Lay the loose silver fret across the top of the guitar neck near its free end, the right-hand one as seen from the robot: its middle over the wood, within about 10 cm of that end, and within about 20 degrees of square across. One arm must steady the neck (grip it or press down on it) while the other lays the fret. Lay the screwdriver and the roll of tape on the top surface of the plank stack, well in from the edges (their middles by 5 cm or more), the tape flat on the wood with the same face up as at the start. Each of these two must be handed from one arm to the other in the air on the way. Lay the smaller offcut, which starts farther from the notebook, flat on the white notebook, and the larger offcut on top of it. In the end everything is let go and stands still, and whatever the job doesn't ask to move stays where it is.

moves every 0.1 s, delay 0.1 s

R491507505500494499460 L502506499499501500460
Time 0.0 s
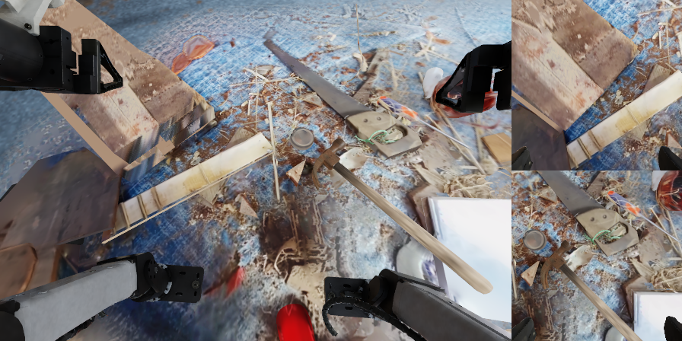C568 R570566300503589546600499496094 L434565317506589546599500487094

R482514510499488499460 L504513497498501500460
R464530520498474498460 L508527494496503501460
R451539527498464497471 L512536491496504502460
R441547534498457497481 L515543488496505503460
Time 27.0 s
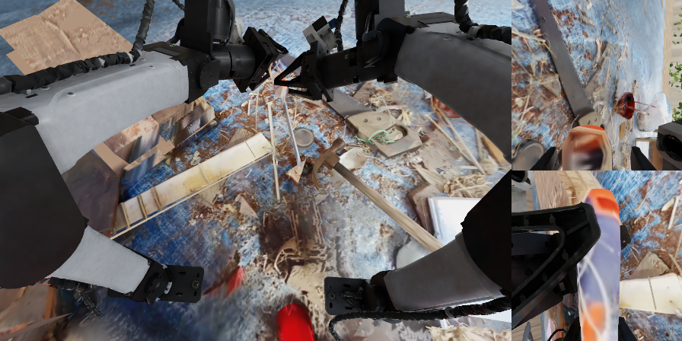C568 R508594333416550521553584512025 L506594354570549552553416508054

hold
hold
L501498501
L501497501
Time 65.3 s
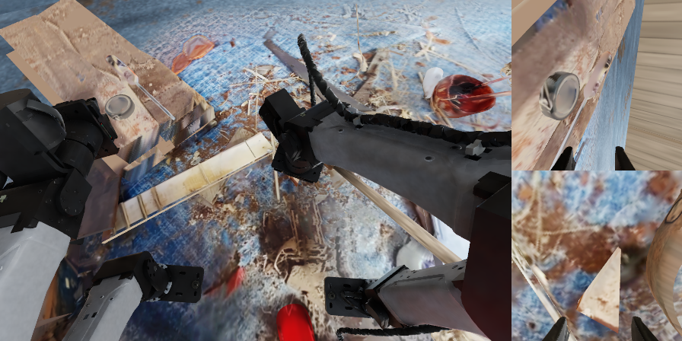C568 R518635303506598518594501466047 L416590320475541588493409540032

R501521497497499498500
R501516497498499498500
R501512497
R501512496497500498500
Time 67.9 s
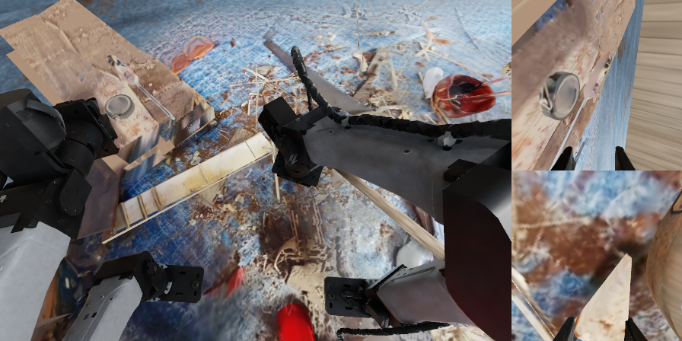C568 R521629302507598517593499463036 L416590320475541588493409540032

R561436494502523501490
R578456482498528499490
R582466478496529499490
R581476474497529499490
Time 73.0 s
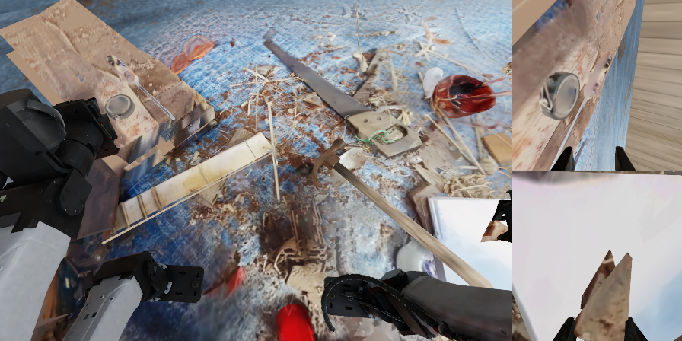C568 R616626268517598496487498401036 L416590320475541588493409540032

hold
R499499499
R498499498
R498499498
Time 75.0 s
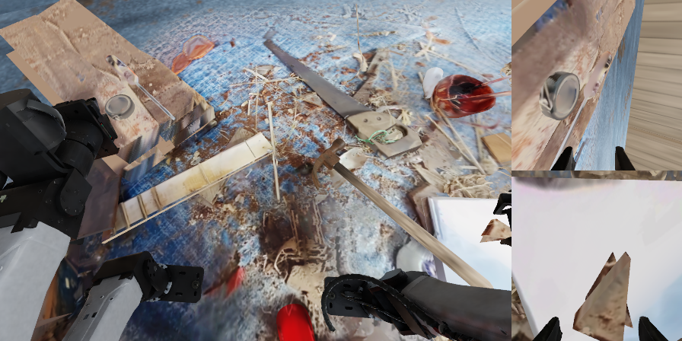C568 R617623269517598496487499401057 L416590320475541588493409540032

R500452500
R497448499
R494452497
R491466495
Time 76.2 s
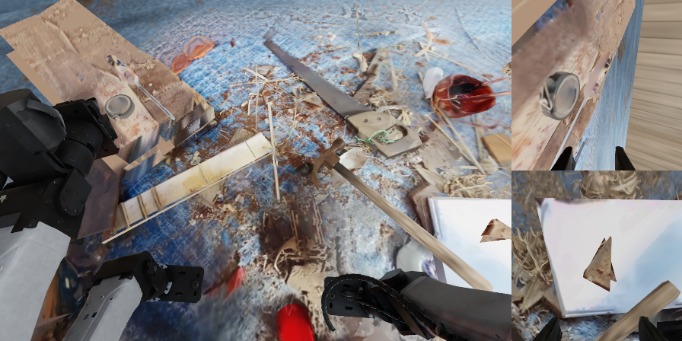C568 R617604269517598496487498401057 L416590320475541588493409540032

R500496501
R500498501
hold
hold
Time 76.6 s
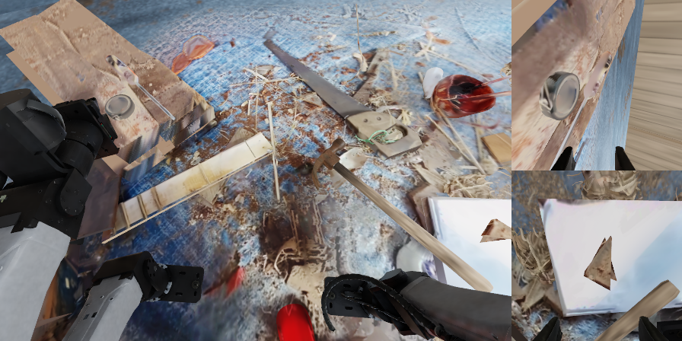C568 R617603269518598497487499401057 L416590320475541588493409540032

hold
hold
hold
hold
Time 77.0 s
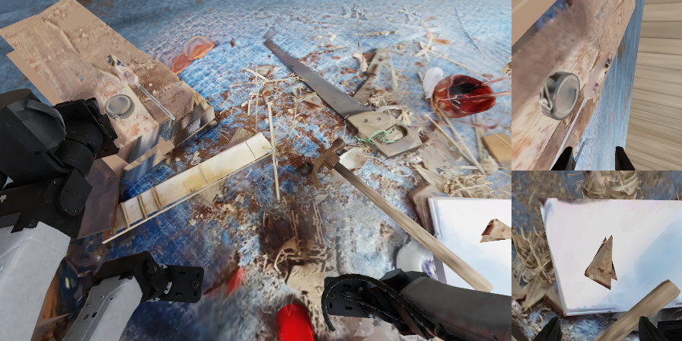C568 R617603269518598497487499401057 L416590320475541588493409540032

hold
hold
hold
hold
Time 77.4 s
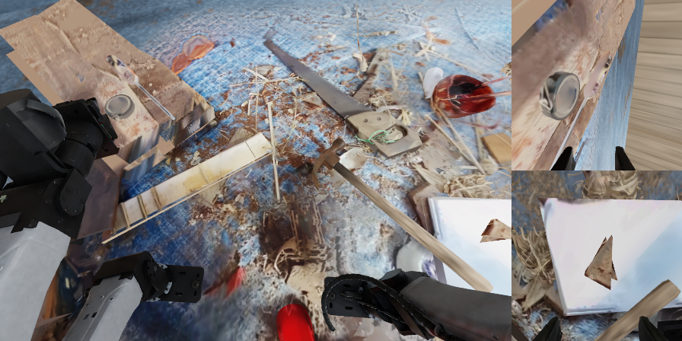C568 R617603269518598497487499401057 L416590320475541588493409540032

hold
hold
hold
hold
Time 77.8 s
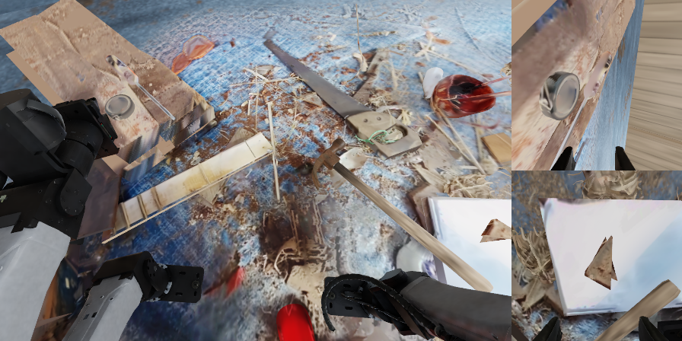C568 R617603269518598497487499401057 L416590320475541588493409540032

done
